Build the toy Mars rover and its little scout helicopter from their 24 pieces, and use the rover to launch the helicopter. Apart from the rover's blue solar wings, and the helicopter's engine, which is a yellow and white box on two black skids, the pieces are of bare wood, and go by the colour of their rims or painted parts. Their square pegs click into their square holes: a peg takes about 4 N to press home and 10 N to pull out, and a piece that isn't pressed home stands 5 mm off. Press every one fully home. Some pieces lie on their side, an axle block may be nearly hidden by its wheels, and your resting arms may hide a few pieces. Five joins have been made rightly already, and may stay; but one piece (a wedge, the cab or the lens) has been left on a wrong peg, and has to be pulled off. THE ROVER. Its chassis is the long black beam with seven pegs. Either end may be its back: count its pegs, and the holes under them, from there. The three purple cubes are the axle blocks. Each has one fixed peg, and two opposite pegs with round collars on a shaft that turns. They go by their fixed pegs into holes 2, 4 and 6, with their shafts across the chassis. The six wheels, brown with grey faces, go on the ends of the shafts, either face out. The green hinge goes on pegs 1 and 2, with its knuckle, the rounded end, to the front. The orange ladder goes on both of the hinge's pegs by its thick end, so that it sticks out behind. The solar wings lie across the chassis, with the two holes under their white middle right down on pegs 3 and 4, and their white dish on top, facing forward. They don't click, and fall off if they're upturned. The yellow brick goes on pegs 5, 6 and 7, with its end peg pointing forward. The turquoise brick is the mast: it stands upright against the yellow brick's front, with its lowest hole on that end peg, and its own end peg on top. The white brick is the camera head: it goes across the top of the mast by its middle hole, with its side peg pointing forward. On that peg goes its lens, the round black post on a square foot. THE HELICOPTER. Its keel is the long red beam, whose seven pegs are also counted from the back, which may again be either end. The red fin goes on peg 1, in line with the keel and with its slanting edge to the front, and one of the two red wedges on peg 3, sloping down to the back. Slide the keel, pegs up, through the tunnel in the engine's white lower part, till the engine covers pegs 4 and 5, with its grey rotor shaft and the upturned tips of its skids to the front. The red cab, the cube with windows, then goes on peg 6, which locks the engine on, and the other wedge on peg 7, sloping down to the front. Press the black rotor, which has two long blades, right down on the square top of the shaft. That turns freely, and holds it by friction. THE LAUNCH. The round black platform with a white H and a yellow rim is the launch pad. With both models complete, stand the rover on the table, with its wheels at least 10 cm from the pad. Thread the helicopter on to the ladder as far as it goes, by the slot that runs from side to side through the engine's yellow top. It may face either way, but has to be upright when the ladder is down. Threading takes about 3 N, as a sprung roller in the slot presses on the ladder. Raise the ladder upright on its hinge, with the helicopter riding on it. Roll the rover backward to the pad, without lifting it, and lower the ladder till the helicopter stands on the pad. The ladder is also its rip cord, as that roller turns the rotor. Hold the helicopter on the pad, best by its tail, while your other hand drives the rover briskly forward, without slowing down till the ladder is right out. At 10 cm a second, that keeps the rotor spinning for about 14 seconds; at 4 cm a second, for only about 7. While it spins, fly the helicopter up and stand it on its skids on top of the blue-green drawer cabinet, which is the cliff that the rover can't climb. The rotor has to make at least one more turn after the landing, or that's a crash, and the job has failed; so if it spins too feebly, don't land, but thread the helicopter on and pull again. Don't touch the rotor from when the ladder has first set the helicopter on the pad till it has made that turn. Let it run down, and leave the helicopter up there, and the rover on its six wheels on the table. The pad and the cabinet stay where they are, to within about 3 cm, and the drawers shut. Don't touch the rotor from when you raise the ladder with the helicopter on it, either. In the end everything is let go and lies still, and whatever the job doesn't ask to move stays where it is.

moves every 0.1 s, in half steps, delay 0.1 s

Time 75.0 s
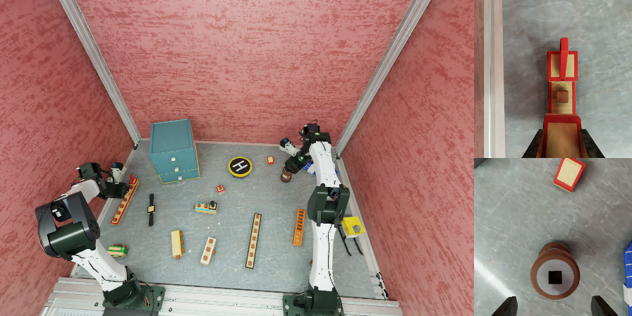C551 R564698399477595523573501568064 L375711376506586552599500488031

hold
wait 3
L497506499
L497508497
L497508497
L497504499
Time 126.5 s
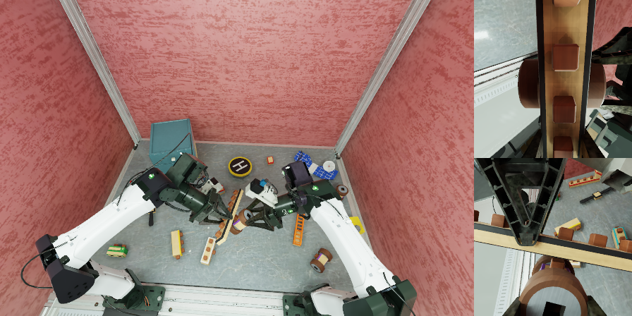C551 R508654318414551492508528596051 L495650314578557474562423516031

R497498503
hold
hold
R497496503
R497496503
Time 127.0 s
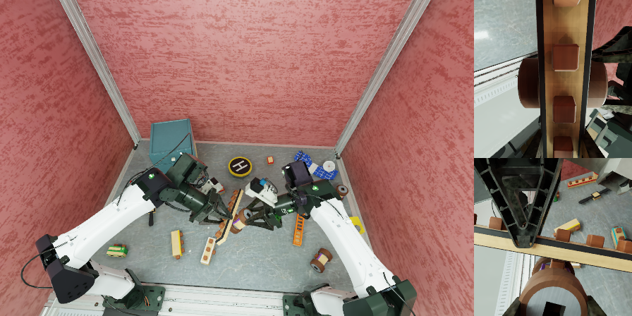C551 R508653318414551492509529595051 L495650314578557474562423516031

R498496501
hold
hold
hold
hold
hold
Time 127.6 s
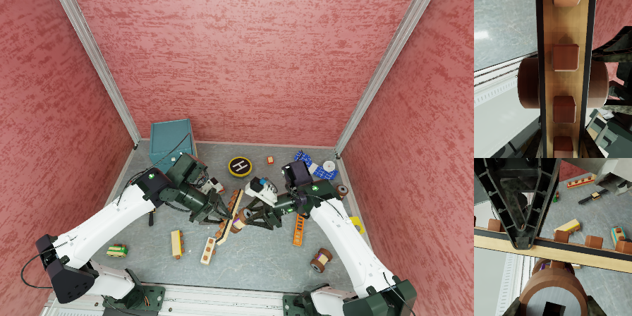C551 R508653318414551493509529595051 L495650314578557474562423516031

R499496503
R499496503
R497496503
R497496503
R495496504
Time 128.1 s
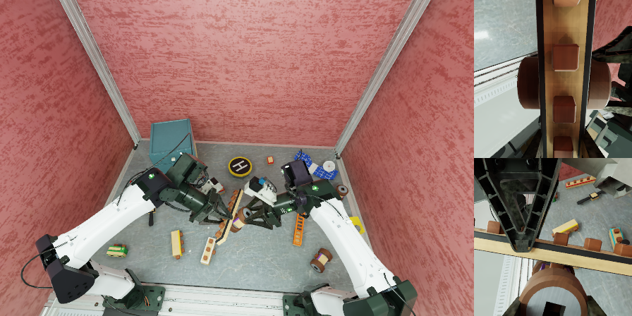C551 R508653319415552493510528596051 L495650314578557474562423516031

R493494505
R495494504
R495496504
R496496506
R498498505
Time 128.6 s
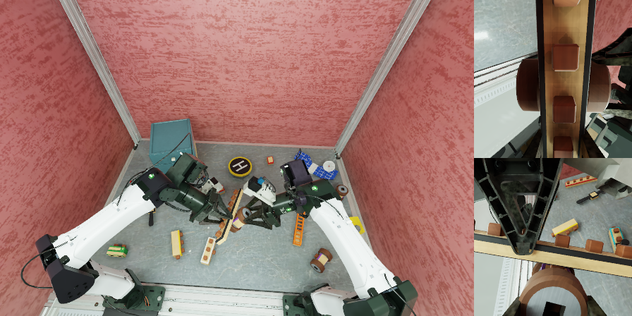C551 R507653319415553494510528596051 L495650314578557475562423516031

R498498505
R497498503
R497498503
R497498503
R497498503
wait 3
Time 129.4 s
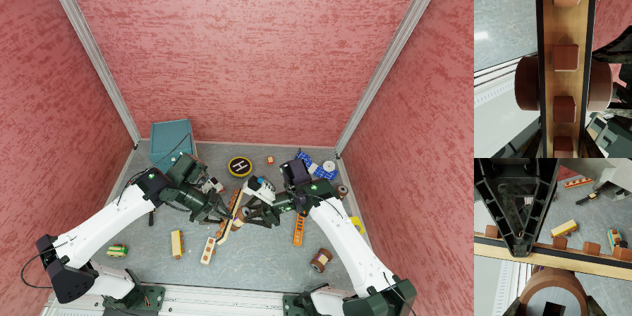C551 R507652320415552494510527596051 L496650314578557475562423516031

hold
R497498499
R494496500
R493492503501498502490 L499504496
R493490503503498503490 L500506494498502501490
R488478509510496509490 L502510489494504502490
R483464511517494517490 L505512481491508504490
R476450516522492524490 L507516474489510504490
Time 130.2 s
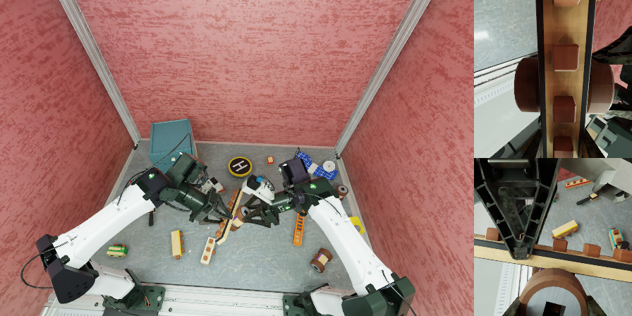C551 R506652320415552493510528595051 L495651314578557475562423516031

R473440519528490528490 L509520469484512504490
R473440519528490528490 L509520467485510506490
R477444518526492524490 L507520467485510506490
R477444518526492524490 L507520467485510506490
R480454514523492521490 L504518473487508505490
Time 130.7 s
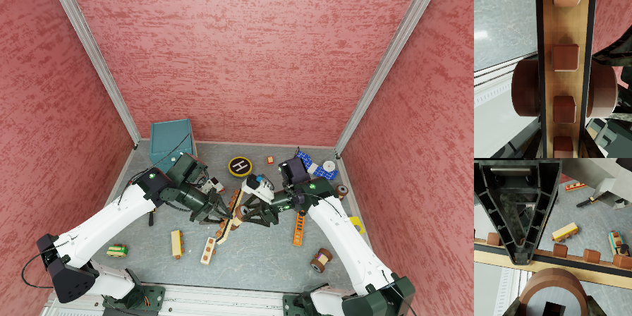C551 R506652320414551493509528595051 L496651314578557474561423516031

R485460512520494518490 L504516477489506504490
R487466510518494514490 L503514480491506504490
R490470508516494513490 L502512482491504504490
R492476507513496510490 L501510487493504505490
R495480504512496508490 L500508489495502504490
R497486503508498505490 L499506492
R497486503508498505490 L499506492
R497486503508498505490 L499506492
R497486503508498505490 L499506492
R497486503508498505490 L499506492
R496486501508498505490 L500506494
R496486501508496505490 L500504496
R497486503508498505490 L500504496
R497486503508498505490 L500504496
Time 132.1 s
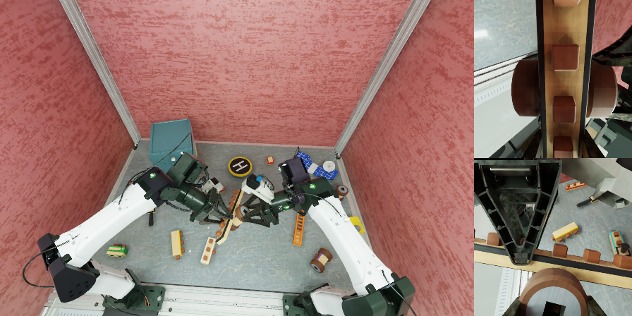C551 R506652320414551493510529595051 L496651314578557473562423516031

R497486503508498505490 L500504496
R497486503508498505490 L500504496
R497486503508498505490 L500504496
R494488502506498504490 L500504496
R496488501506498504490 L500504496
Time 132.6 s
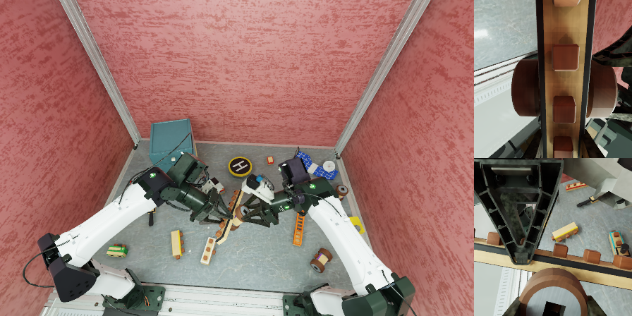C551 R506652320414551493509528596051 L496651314578557473562423516031

R497488503506498504490 L500504496
R497488503506498504490 L500504496
R497488503506498504490 L499504496
R500496500501500502490 L498500501500500500490
R504502499499500498490 L497498503502498499490
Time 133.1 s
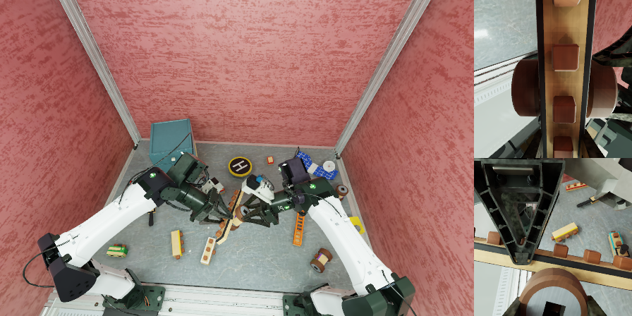C551 R506652320414551493509527596051 L496651314578557473562423516031

R505508496497502497490 L496496506
R508512493493502494490 L495494508504498499490
R510518492491502493490 L494492511504496499490
R511524489489504489490 L492490514506496500490
R513526489487504488490 L491490514506496500490
R513528490487504488490 L491490514506496498490
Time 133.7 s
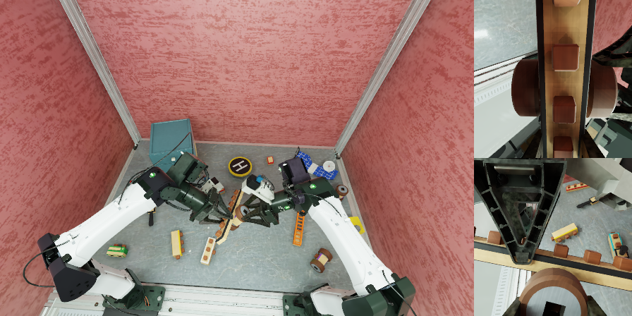C551 R506651320414551493508526596051 L496650314578557473562423516031

R513528490487504488490 L491490514506494498490
R513528489487504488490 L492490514506494498490
R513528489487504488490 L492492514506494498490
R513528489487504488490 L492492514506494498490
R513528489487504488490 L492490514506494498490
R513528489487504488490 L492492514506494498490
R513526489487504488490 L493492509506496498490
R513526489487504488490 L495492508506496498490
R513526489487504490490 L495492508504496499490
R512526491487504490490 L495492508
R512524491489504489490 L494494507
R510524494490504491490 L494494507
R510522494490504491490 L494494507
R510522494490504491490 L494494507
R510522494490504491490 L494494507
R510522494490504491490 L494494507
R510522494490504491490 L494494507
R510522494490504491490 L494494507
R510522494490504491490 L494494507
R510522494490504491490 L494494507
R510522494490504491490 L494494507
R509516495493502492515 L496494506
R505512496496502495515 L497496503502498499490
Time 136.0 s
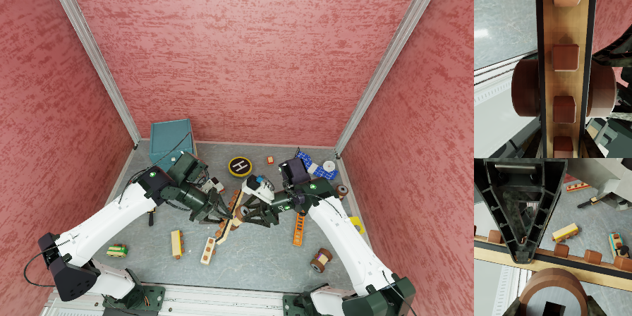C551 R506651320414551493508527596051 L496650314577557473562423516031

R501506497497500497514 L498498501
R493494503506498504500 L512492493502506495490
R491492505507498506500 L521490492503508492490
R490492508507498506500 L521486494505508490490
R490494508506498504500 L523484498506508489490
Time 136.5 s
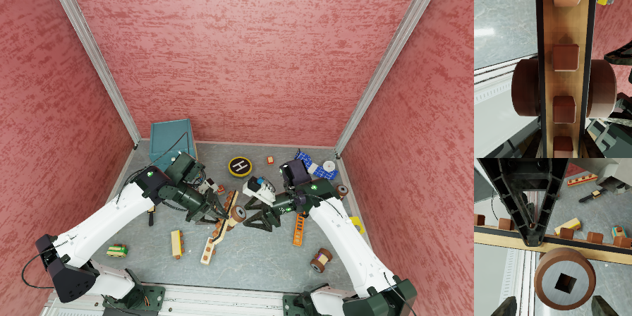C551 R507652318415553492510529595065 L492652314575560474565427520031

R491496510504498505500 L523484498506508489490
R491496510504498505500 L523484498506508487490
R489498511504498505500 L523484498506508487490
R490498508504498505500 L521486498505508490490
R492498507 L516488498503506490490
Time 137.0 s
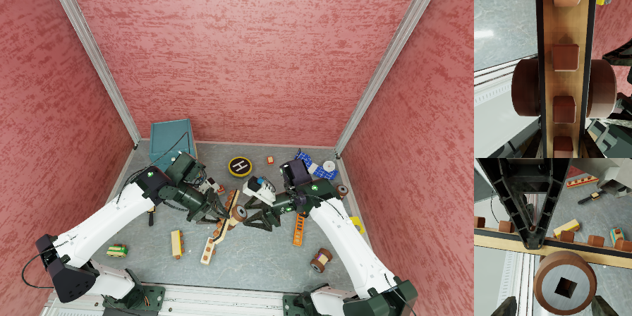C551 R507652319415552494509527596065 L494651314577559475564425517031

R495500504 L511492500502504493490
R496502501 L507494502
R496504500
R497504499
R500504500
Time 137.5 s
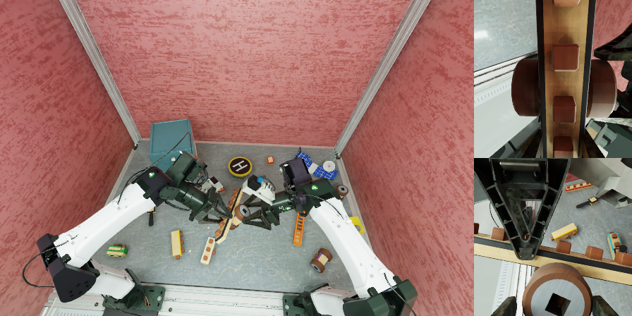C551 R506651320414551494509526596065 L495650314578557474562423516031

hold
hold
hold
hold
R513494499499500498529
R524488501499500498529
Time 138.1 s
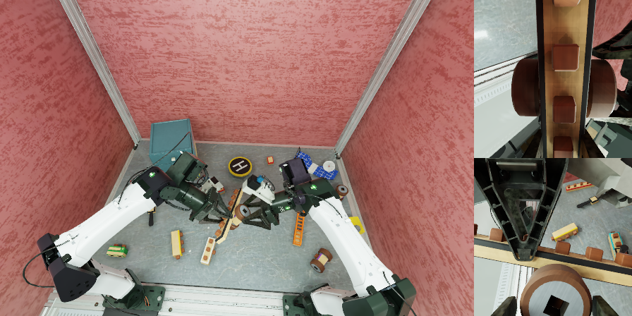C551 R506652320414551493509527596072 L495650314578557474562423516031

R533480502500500500515
R537470503
R538466498505496502500
R536468494504494500500
R542474492506504489500
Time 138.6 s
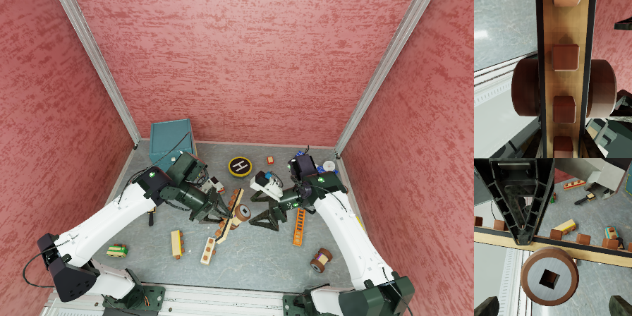C551 R513648321414551494510529595093 L495650314578557474562423516031

R551482487508512476500
R566494481512520465500
R581500477518524459500
R593512475522526457500
R599524472525526458500
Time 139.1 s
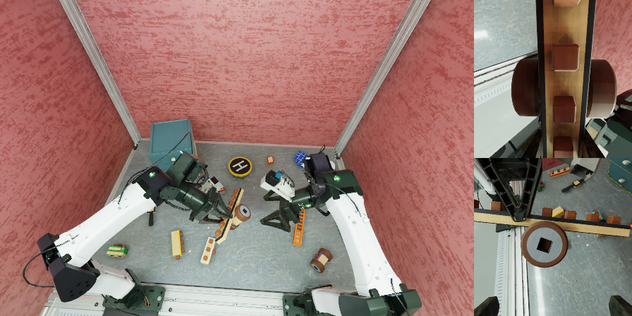C551 R522647320421562504523523594093 L495650314578557474562423516031

R576528479519518467500
R576536479517516466500
R578540480516516464500
R574538482515516466500
R577540477514514464500
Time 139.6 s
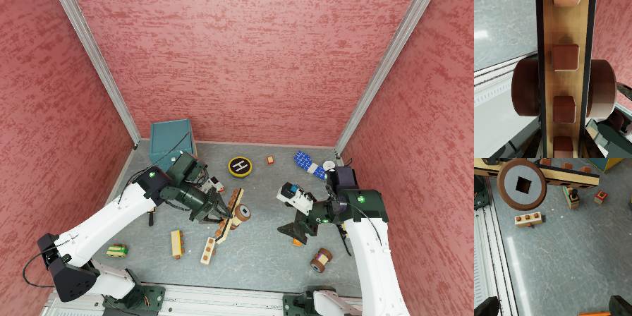C551 R537652316435573522540508591093 L495650314578557474562423516031

R579542476513514463500
R577544479510514464500
R579546476507512463500
R580550475503512463500
R580552473499512464500
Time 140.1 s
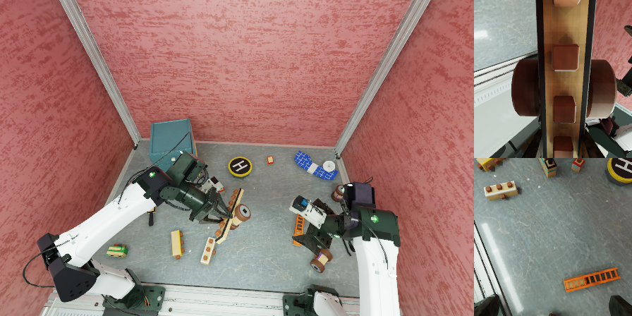C551 R550659313452581534551495586093 L495650314578557474562423516031

R578556470493512464500
R578558470486512465500
R574556469483510468500
R574560469476510471500
R574562469469510476500
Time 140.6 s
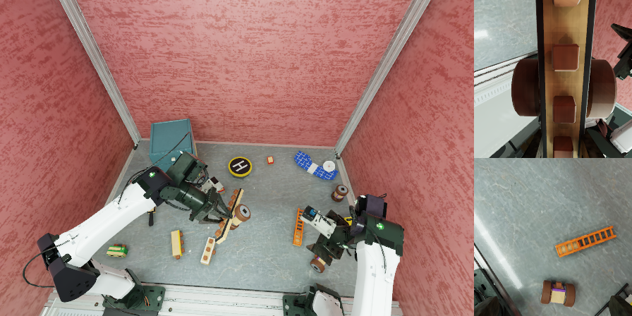C551 R564670309468589532559492580093 L495650314578557474562423516031

R561552474471506481500
R558556473469506482500
R558562473467506483500
R548550475474504482500
R549556477477504479500
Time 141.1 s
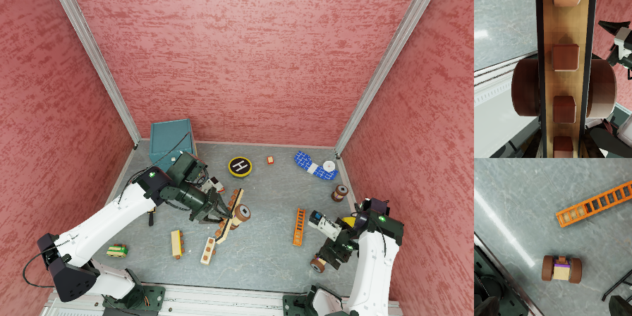C551 R575683305477596515565504576093 L495650314578557474562423516031

R549562477483506472500
R553570475483508472500
R547550482488508475500
R541540490492508475500
R532536494492508475500
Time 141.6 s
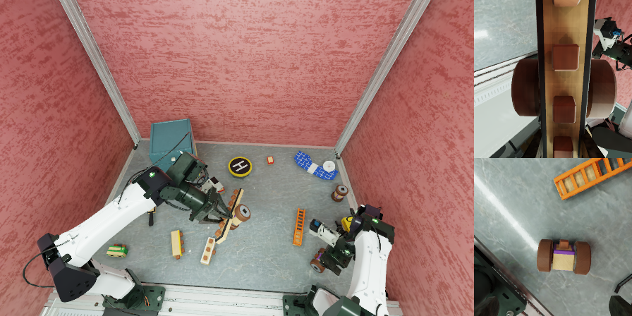C551 R580694302486599507568504574093 L495650314578557474562423516031

R526538490489506478500
R523532493492506479500
R523524493493506481500
R519520495493504483500
R519518493492504486500
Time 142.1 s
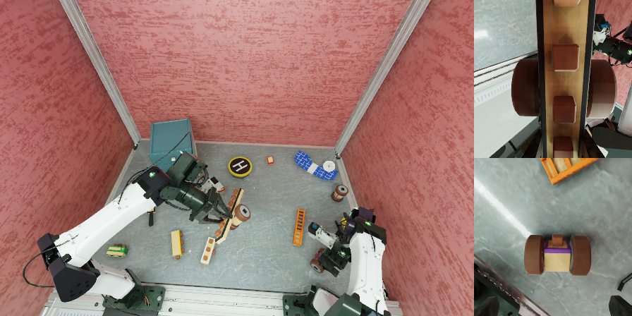C551 R582701302493600504570502571093 L495650314578557474562423516031

R516518492492504486500
R515518490491504488500
R513516490493502488500
R514510492494502490500
R512506491494500490500
